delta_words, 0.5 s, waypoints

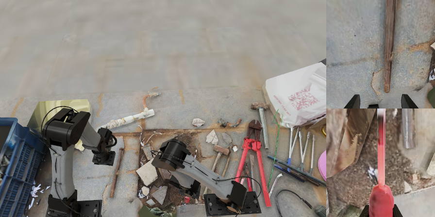R 120 1129 225, 5 99 14, 97 -1 -26, 25. L -308 1043 350, 0 100 -1, 100 0 -10, 49. Camera 1201, -1 83 55, 100 1 0

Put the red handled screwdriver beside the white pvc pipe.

R left 5 up 31 away 106 tipaway 2 ccw 24 tipright 4 close 25 L right 0 tipaway 0 open 1
